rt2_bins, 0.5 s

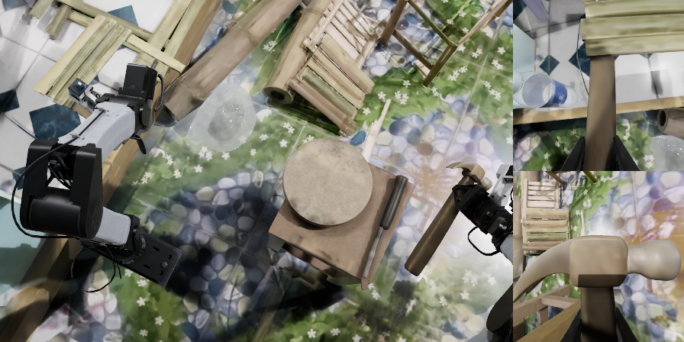R 431 -293 268, 46 41 -78, -10 -86 -51, 27. L 209 483 337, -7 62 -78, 98 -10 -16, 27. Camera 33 27 1363, 21 10 -97, 44 -90 0

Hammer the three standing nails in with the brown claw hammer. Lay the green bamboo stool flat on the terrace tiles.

0 120 117 85 101 136 120 255 122 156 97 128 125 164 255
